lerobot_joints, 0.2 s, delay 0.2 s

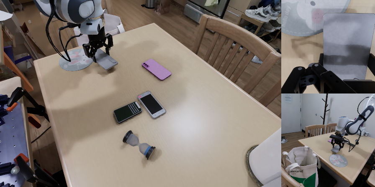R joints 5 30 17 -123 -16 150 111, 513 220 34, -3 0 -100, 97 24 -2, 75. Camera 372 -423 533, 31 55 -78, 87 -49 -1
{"j1.pos": 5.2, "j2.pos": 30.5, "j3.pos": 16.9, "j4.pos": -122.8, "j5.pos": -16.1, "j6.pos": 150.3, "j7.pos": 110.5, "grip.pos": 85}

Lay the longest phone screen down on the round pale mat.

{"j1.pos": 10.5, "j2.pos": 26.3, "j3.pos": 17.1, "j4.pos": -128.1, "j5.pos": -16.9, "j6.pos": 152.3, "j7.pos": 118.8, "grip.pos": 40}
